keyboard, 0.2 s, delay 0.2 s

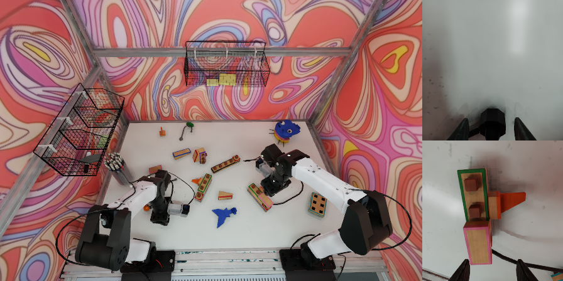R 252 781 359, -3 100 4, 86 1 51, 46. L -189 865 269, 9 98 -16, -1 -16 -99, 45. Camera 891, 0 78 63, 100 0 0

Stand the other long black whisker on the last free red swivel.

L> f1 x45
